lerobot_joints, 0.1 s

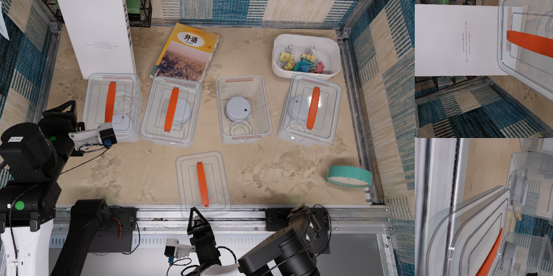R joints 117 121 62 -51 67 20, 7 18 39, 87 30 -38, 35 15 93, 62. L joints 2 35 51 -45 2 91, 239 307 282, 87 0 -50, -50 0 -87, 62. Camera 1 3 877, 30 -2 -96, 0 -100 3
{"right_j1.pos": 117.2, "right_j2.pos": 121.4, "right_j3.pos": 61.5, "right_j4.pos": -51.5, "right_j5.pos": 66.7, "right_j6.pos": 20.3, "right_grip.pos": 69, "left_j1.pos": 2.3, "left_j2.pos": 34.8, "left_j3.pos": 51.1, "left_j4.pos": -44.8, "left_j5.pos": 2.3, "left_j6.pos": 90.7, "left_grip.pos": 70}

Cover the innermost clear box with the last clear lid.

{"right_j1.pos": 117.2, "right_j2.pos": 120.8, "right_j3.pos": 61.3, "right_j4.pos": -50.1, "right_j5.pos": 66.4, "right_j6.pos": 19.9, "right_grip.pos": 70, "left_j1.pos": 2.3, "left_j2.pos": 34.8, "left_j3.pos": 51.1, "left_j4.pos": -44.8, "left_j5.pos": 2.3, "left_j6.pos": 90.7, "left_grip.pos": 70}
